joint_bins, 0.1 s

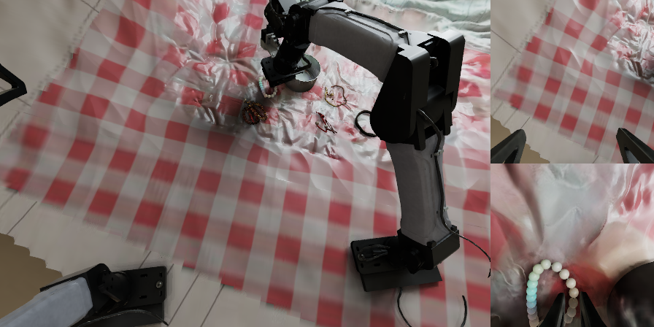R joints 23 144 125 -58 0 5, 496 -104 16, 20 8 -98, 29 -96 -2, 17. L joints 13 76 98 -83 7 10, 275 356 315, 49 -1 -87, 2 -100 2, 92. Camera 64 58 554, 33 -8 -94, -11 -99 4

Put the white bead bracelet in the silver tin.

128 125 125 130 128 129 0 128 128 128 128 128 128 255
